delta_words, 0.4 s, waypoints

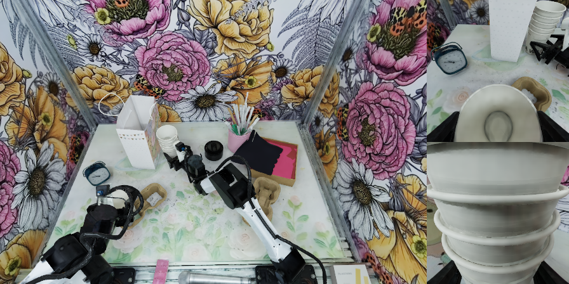R -192 831 651, -68 -4 73, 73 -1 68, 76. L -331 726 342, -8 47 88, 100 0 9, 87. Camera 896, 0 77 64, 100 0 0

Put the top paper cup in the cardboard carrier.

R right 0 tipaway 0 close 2 L right 2 down 10 away 1 tipright 1 close 3
